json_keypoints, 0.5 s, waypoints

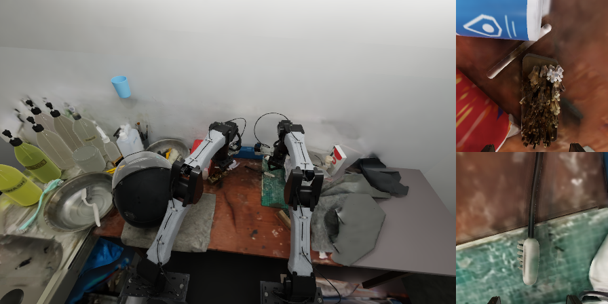R 507 -184 91, 10 16 -98, 96 -28 5, 46. L 476 64 92, 12 7 -99, -68 -72 -13, 55. Camera -119 0 837, 68 3 -73, 8 -100 3
{"right": {"points": [495.2, -202.9, 208.5, 475.3, -174.4, 89.0, 539.0, -193.0, 92.4]}, "left": {"points": [462.1, 55.7, 210.6, 450.7, 37.7, 86.7, 501.7, 91.1, 96.7]}}

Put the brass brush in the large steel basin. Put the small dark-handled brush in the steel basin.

{"right": {"points": [499.7, -205.1, 170.0, 475.1, -176.2, 51.5, 538.1, -195.9, 52.0]}, "left": {"points": [471.6, 47.4, 171.7, 456.2, 30.1, 48.0, 509.1, 83.7, 57.2]}}
